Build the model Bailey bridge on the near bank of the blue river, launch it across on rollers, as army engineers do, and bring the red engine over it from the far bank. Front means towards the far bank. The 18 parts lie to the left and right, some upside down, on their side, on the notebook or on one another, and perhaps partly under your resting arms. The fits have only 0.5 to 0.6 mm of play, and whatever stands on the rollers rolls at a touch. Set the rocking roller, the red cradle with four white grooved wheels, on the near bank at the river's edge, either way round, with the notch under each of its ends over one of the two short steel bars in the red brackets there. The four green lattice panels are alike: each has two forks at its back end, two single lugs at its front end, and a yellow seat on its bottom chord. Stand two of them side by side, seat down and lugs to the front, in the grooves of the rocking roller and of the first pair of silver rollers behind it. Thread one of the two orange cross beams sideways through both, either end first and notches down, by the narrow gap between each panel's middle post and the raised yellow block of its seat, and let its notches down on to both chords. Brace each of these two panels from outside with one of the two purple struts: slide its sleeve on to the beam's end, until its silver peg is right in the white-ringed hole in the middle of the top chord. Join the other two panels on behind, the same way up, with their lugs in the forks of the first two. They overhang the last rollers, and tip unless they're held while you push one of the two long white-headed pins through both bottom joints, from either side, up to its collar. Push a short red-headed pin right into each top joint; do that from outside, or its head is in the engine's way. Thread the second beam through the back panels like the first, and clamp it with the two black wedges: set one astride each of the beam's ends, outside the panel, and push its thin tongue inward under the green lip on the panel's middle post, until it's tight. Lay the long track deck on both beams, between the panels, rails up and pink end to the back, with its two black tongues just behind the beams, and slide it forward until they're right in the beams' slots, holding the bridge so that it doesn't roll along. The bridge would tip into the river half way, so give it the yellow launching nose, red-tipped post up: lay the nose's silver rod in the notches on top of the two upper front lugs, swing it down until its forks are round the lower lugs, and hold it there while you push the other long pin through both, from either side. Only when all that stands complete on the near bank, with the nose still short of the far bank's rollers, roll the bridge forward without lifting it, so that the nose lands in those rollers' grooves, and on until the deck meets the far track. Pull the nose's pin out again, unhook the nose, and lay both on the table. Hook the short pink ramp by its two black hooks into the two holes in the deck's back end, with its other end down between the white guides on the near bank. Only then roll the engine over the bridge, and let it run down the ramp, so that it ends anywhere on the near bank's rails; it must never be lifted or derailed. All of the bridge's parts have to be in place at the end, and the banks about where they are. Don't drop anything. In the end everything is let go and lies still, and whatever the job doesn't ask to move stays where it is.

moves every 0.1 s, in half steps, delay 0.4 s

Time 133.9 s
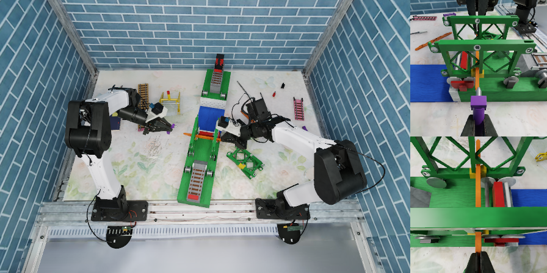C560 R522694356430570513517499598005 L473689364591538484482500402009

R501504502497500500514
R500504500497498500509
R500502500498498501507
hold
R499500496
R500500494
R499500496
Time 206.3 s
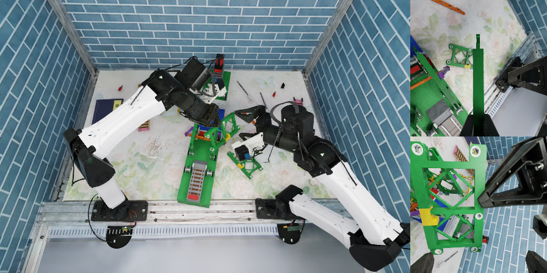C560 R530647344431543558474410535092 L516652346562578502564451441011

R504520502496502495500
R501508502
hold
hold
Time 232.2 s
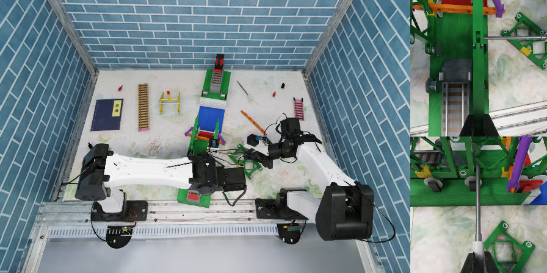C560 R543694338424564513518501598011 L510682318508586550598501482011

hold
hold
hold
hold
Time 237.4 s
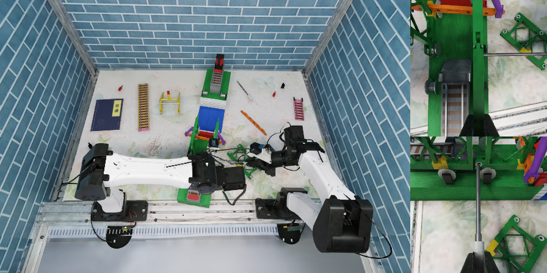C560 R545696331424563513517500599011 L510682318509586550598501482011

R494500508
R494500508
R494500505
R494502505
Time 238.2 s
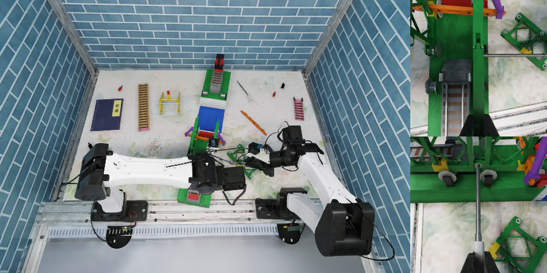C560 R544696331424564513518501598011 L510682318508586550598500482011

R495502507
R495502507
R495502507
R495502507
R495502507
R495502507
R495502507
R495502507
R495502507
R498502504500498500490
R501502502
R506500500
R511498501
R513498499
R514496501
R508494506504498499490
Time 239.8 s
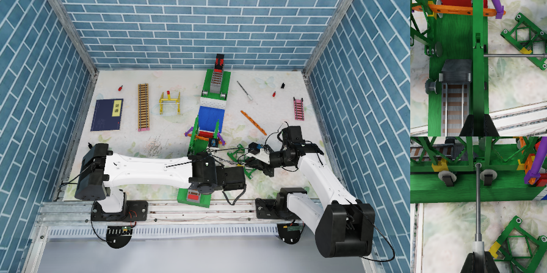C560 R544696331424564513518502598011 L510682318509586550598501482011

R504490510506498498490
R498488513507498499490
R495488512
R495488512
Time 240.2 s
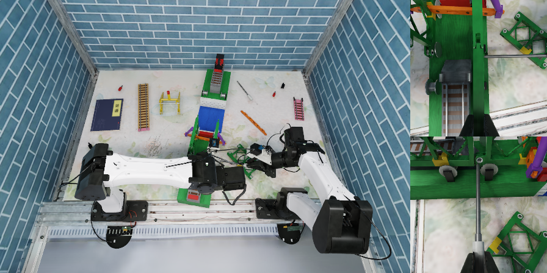C560 R546697330424564512518503598011 L510682318509586550598501481011

R494488511504500499490
R496490511
R498492513
R502492514
R502492514
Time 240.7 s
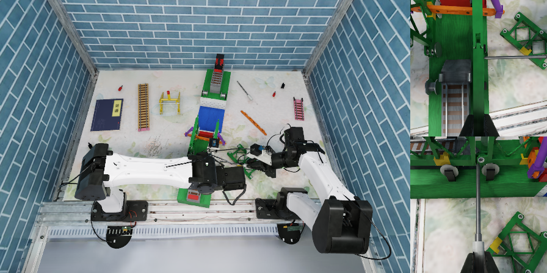C560 R546697330424564512517502598011 L510682318509586550598501481011

R501492513
R501492513
R501494513
R501496507
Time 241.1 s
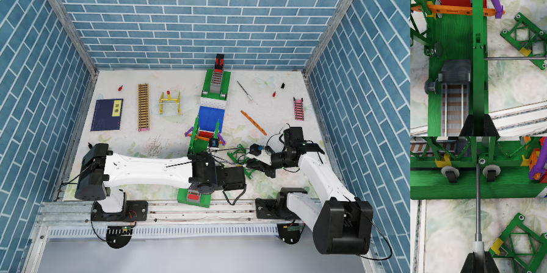C560 R545697330424564512517503598011 L510682318509586550598501482011

hold
hold
hold
R501502502
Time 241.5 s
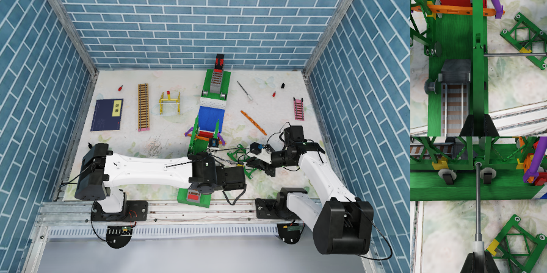C560 R545695331424564513518501598011 L510682318509586550598500482011

R500502503
R497502503
R497500503501500502490
R496500501
R496500501
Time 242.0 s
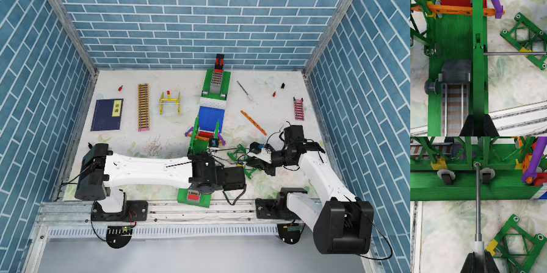C560 R545695331424564513518501598011 L510682318509586550598500482011

R493502501
R493502501
R493502501
R493502498
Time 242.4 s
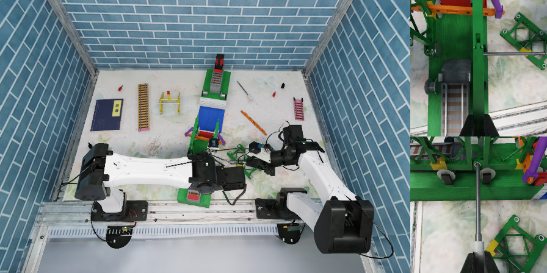C560 R545696331425564513518501598011 L510682318509586550598500482011

R495502497
R495502494
R496504495
R496504495
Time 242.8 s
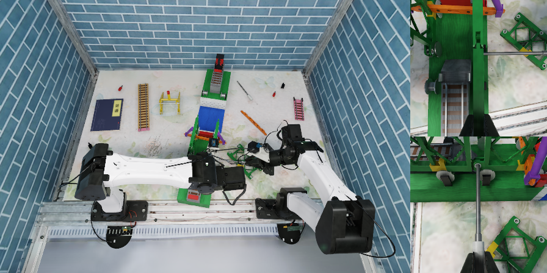C560 R544696332425565513518501598011 L510682318509586550598501482011

R496504495
R498504494
R498504494
R498502494
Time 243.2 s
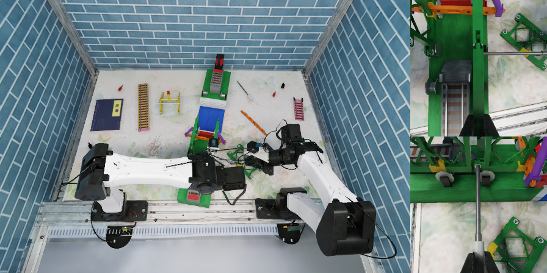C560 R544695332425565513518501598011 L510682318509586550598501482011

R497500497
R497500497
R499500496
R499500496
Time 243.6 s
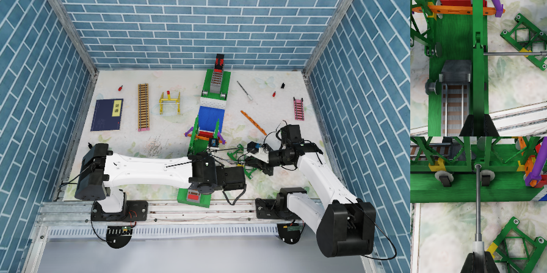C560 R544696332425565514518500598011 L510682318509586550598501482011

hold
hold
hold
hold
hold
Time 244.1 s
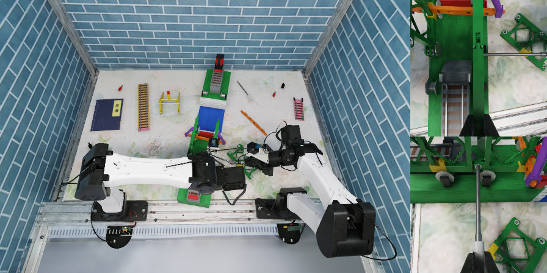C560 R543696332425564514518500598011 L510682318509586550598501482011

R497500503
R495498504
R492498507
R488500505
R487498506
R485498508
R485498508
R484498506
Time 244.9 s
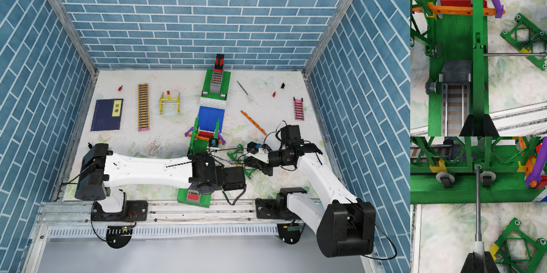C560 R543696332424564513518501598011 L510682318509586550598501482011

R487498503
R490498504
R494498502
R495498504
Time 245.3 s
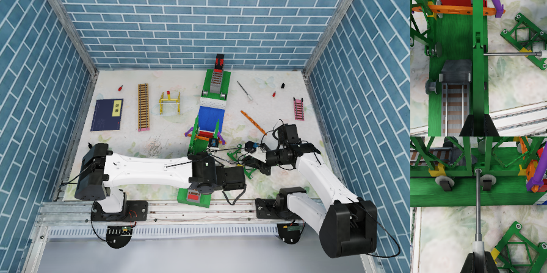C560 R541696332424564513518502598011 L510682318509586550598501482011

R497498503
R498498504
R498498504
R498498504
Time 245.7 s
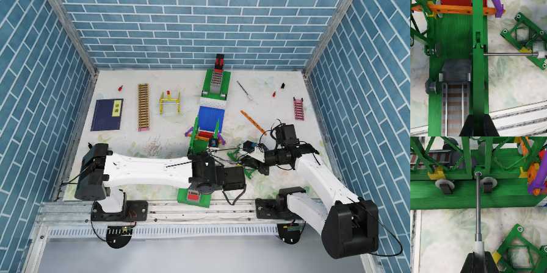C560 R540696332424564512518503598011 L510682318509586550598501482011

hold
hold
hold
hold
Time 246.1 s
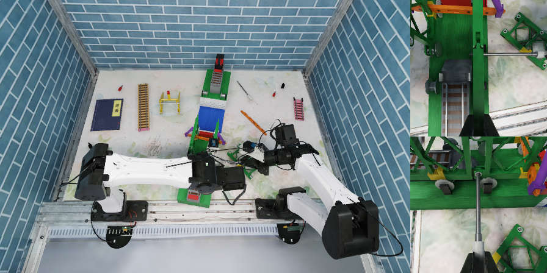C560 R540696332424564513518502598011 L510682318509586550598501482011

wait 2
L500500500500500500520
L500500500500500500520
L500500500500500500517
hold
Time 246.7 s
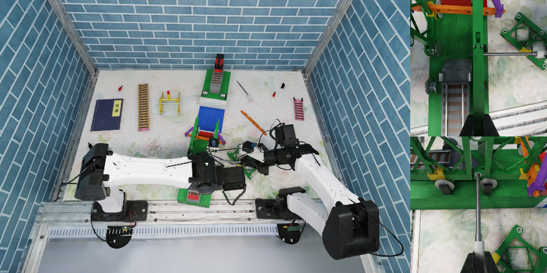C560 R540696332424564513518501598011 L510682318509586550598501482011

hold
hold
hold
hold
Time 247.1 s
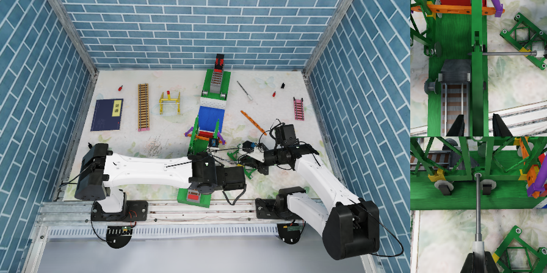C560 R539696332424564513518501598011 L510682318509586550598500482030

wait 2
L495498497
L492494494500500503500
R497500503 L487482488500500506500
R494500505 L481470485501498507500
R488500508 L491450471501500502500
R485500510 L495440464500500497500
R488500511 L495452473
R486500512 L489474488
R485500513 L485494498500496506500
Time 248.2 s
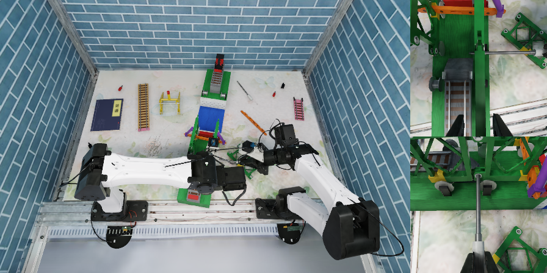C560 R539696333424564513517501598011 L509679317508586550598501482030

R482502513 L486500499501498507500
R481502514503506497490 L492500499
R480502517503506497490 L494500500
R480504517503506497490
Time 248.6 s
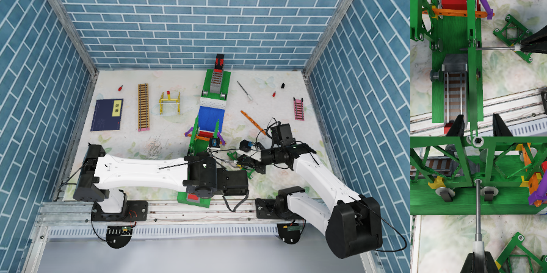C560 R536695333423563511516502599011 L510672313511586549598498481030

R482506516503506497490
R482506516503506497490
R483506517503506497490
R483508517503506497490
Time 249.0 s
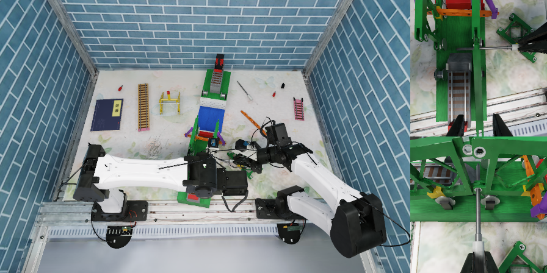C560 R532695333423563511516502599011 L509672313509587549598500481030

R488508516503506497490
R489506518503506497490
R488506516505506496490
R492506515505506496490
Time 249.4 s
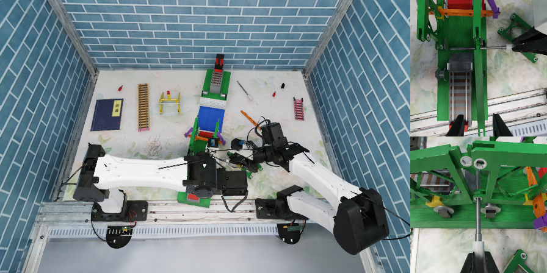C560 R529695334423563511515502599011 L508672313509587549598501482030

R493506514505506496490
R495506512503506497490
R496506511503504497490
R499506511505504496490
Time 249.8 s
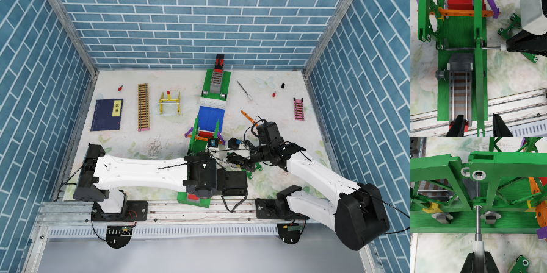C560 R526695334423563511515502599011 L508672313509586550598501482030

R502506511505504496490
R502506511505504496490
R502506511505504496490
R502506511505504496490
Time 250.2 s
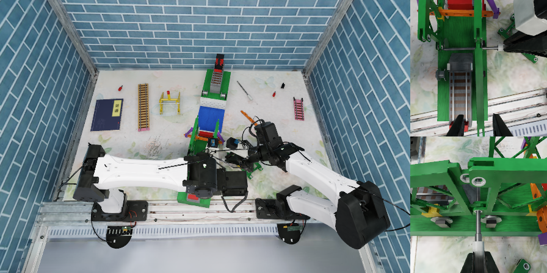C560 R525695335423562511516503599011 L508672313509586550598501482030

R502504509
R501502507
hold
hold
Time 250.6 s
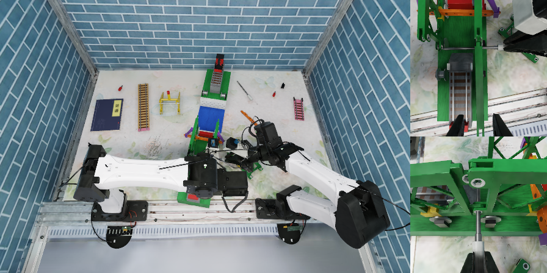C560 R525695335423563511516502599011 L509672313508586550598501482030

hold
hold
hold
hold
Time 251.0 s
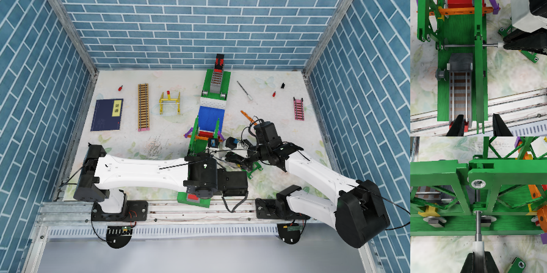C560 R526696336424564514518500598011 L509672313508586550598501482030

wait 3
R500500497498500501520
R500500497498500501520
R500500497498500501516
hold
hold
